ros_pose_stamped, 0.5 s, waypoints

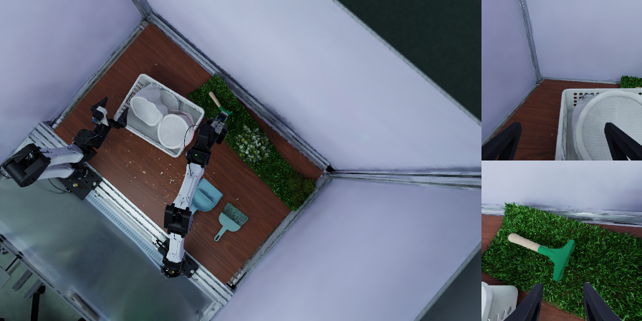R 591 -46 93, 73 18 -66, 15 -98 -11, 46. L 350 328 152, 97 24 -4, 24 -97 -6, 93. Camera 482 -261 1391, 3 3 -100, 66 -75 0
right_pose: {position: {x: 0.5908, y: -0.0462, z: 0.0934}, orientation: {x: -0.910, y: -0.046, z: -0.405, w: 0.080}}
right_gripper: {position: 0.0462}
left_pose: {position: {x: 0.3498, y: 0.3276, z: 0.1522}, orientation: {x: -0.719, y: -0.065, z: -0.685, w: 0.103}}
left_gripper: {position: 0.0932}

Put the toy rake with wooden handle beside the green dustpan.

right_pose: {position: {x: 0.6098, y: -0.0320, z: 0.0421}, orientation: {x: -0.917, y: -0.039, z: -0.387, w: 0.085}}
right_gripper: {position: 0.0465}
